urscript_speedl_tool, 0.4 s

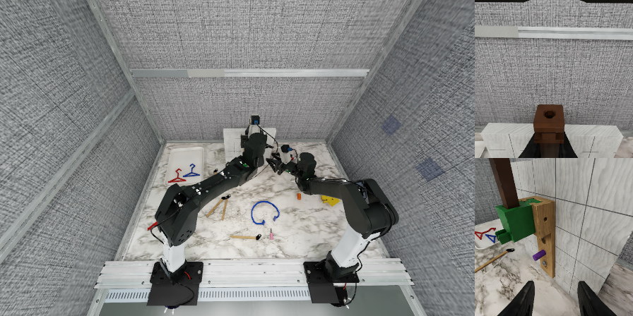R 171 622 522, -71 16 68, 69 0 72, 45. L 62 441 537, -3 -2 100, 100 -2 3, 17. Camera 796, 0 77 64, 100 0 0

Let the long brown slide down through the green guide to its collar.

speedl(in_tool([0.000, 0.000, 0.000, 0.00, 0.00, 0.00]), a=5) # right
rq_move(131) # right
speedl(in_tool([-0.087, -0.004, -0.002, 0.00, 0.00, 0.00]), a=5) # left
rq_move(209) # left
